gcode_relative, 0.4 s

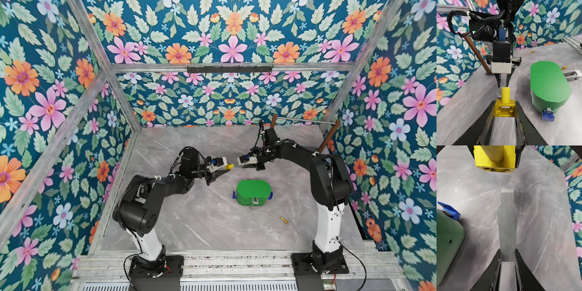R 403 -55 91, 7 71 -70, 92 22 32, 19. L 352 30 155, 27 -93 -24, -94 -20 -29, 28. Camera -114 71 888, 63 0 -78, -2 -100 -1

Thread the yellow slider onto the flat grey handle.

T1 G91 G1 X0.0 Y0.0 Z0.0 A0.0 B0.0 C0.0 S0.0
T2 G91 G1 X-0.1 Y0.0 Z0.1 A-0.1 B-0.2 C0.0 S0.0
